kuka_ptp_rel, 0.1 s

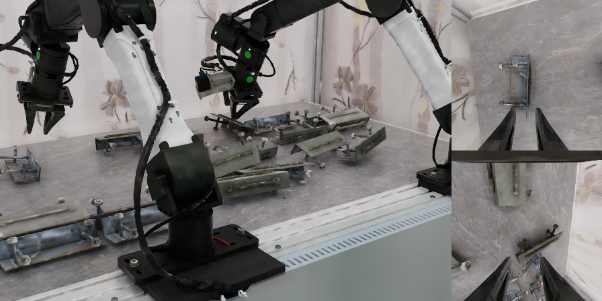R joints 33 124 100 -39 13 -52, 468 -68 91, 49 2 -87, 86 -18 48, 46. L joints 3 129 109 -48 -7 13, 520 377 97, 37 16 -91, -7 -98 -20, 29. Camera -628 649 401, 80 -51 -30, -54 -84 0

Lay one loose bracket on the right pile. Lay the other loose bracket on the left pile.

R: PTP_REL {A1 -0.28, A2 1.30, A3 -0.23, A4 1.82, A5 -0.50, A6 -0.31}
R: GRIP(45.9)
L: PTP_REL {A1 0.46, A2 1.39, A3 0.01, A4 1.26, A5 0.74, A6 0.20}
L: GRIP(29.1)
